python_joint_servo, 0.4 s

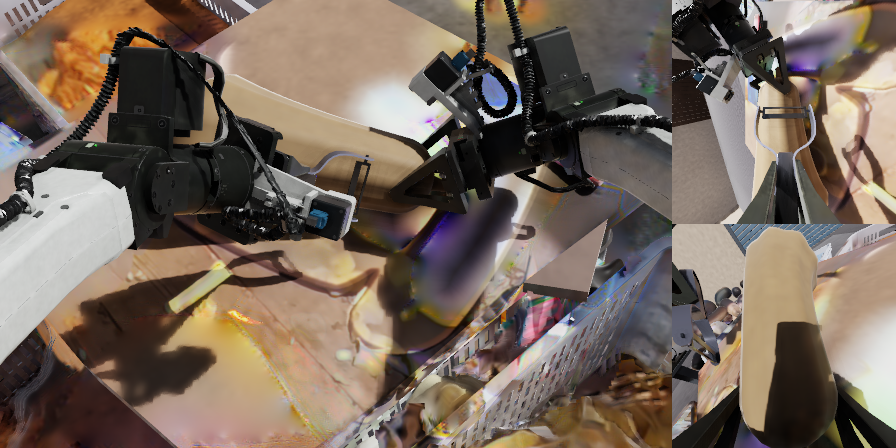R joints 14 163 136 -19 -65 -13, 562 -14 39, 6 95 -30, 85 -21 -48, 82. L joints -17 118 93 -24 20 103, 502 95 133, 49 -51 -71, -59 40 -70, 17. Camera 17 2 702, 60 8 -80, -6 -99 -15
right.servo_j([0.241, 2.842, 2.366, -0.329, -1.143, -0.229])
right.gripper.move(0.082)
left.servo_j([-0.302, 2.053, 1.619, -0.413, 0.352, 1.792])
left.gripper.move(0.017)

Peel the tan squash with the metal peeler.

right.servo_j([0.241, 2.846, 2.353, -0.277, -1.166, -0.237])
right.gripper.move(0.043)
left.servo_j([-0.362, 2.053, 1.526, -0.234, 0.138, 1.669])
left.gripper.move(0.000)
